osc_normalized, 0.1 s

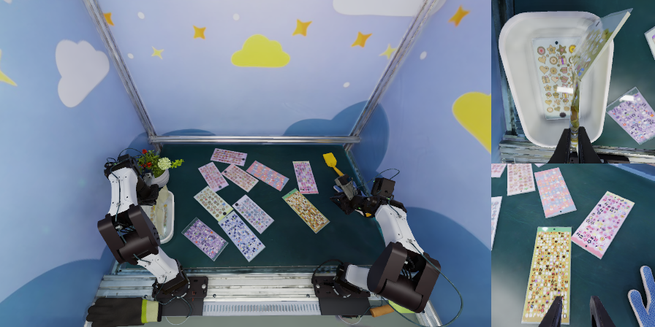R 304 -322 151, 61 44 -66, 58 -82 -1, 28. L 277 439 148, 5 -4 -100, 17 -98 5, 9. Camera -123 65 893, 64 -1 -77, 0 -100 1

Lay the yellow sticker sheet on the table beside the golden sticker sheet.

[0.000, 0.000, 0.000, 0.000, 0.000, 0.000, 0.41, -0.038, -0.134, 0.021, -0.019, 0.002, 0.011, 0.96]
